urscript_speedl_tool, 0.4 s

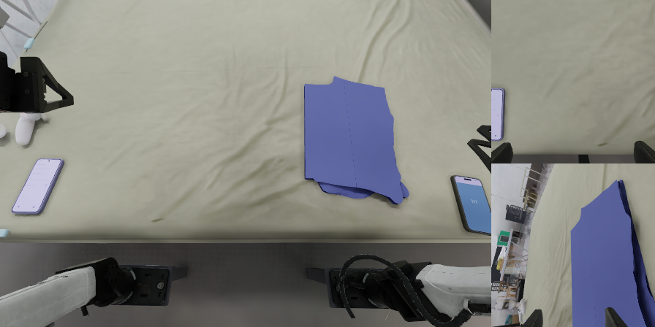R 500 357 230, -46 33 82, 49 87 -8, 49. L -323 236 220, 0 88 47, 100 -1 1, 94. Camera 545, 0 91 43, 100 -1 0

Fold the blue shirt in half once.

speedl(in_tool([0.001, 0.000, 0.001, 0.00, 0.00, 0.00]), a=5) # right
rq_move(118) # right
speedl(in_tool([0.000, 0.000, 0.000, 0.00, 0.00, 0.00]), a=5) # left
rq_move(0) # left
